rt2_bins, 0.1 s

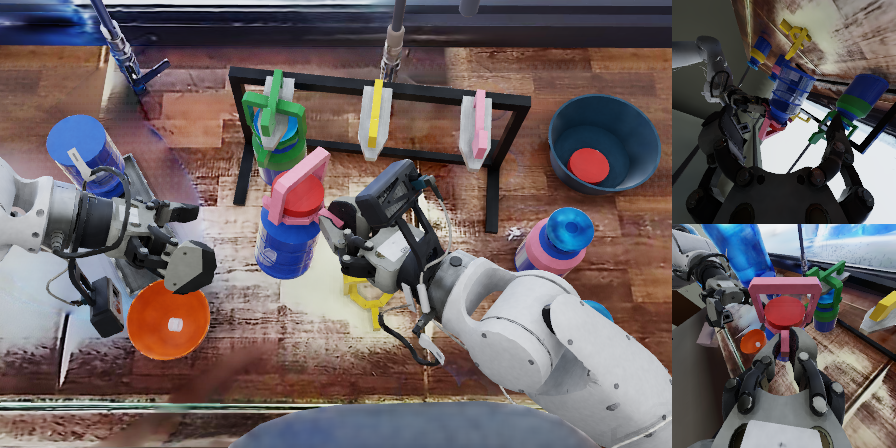R 445 29 234, 57 79 -25, 74 -62 -28, 10. L 431 171 198, 1 -88 -48, 77 31 -55, 114. Camera 166 20 893, 38 0 -92, 0 -100 0

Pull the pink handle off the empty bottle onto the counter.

0 128 130 129 133 140 122 255 129 129 128 128 118 124 12
